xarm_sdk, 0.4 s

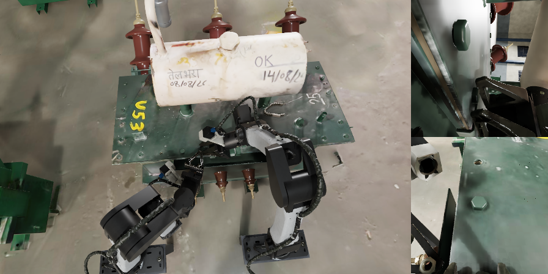R 341 -29 12, -2 89 -46, 100 -2 -9, 33. L 296 -11 18, 90 -39 -19, 17 -8 98, 92. Camera 58 -22 803, 38 -2 -92, -10 -100 -1
right.set_servo_cartesian([340.7, -28.9, 12.0, -169.5, -62.1, 79.8])
right.set_gripper_position(298)
left.set_servo_cartesian([296.1, -11.5, 18.4, 100.9, -0.2, 66.6])
left.set_gripper_position(837)

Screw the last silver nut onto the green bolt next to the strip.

right.set_servo_cartesian([343.6, -33.3, 10.9, -170.9, -61.9, 80.4])
right.set_gripper_position(0)
left.set_servo_cartesian([296.3, -11.4, 18.6, 100.9, -0.2, 66.6])
left.set_gripper_position(849)
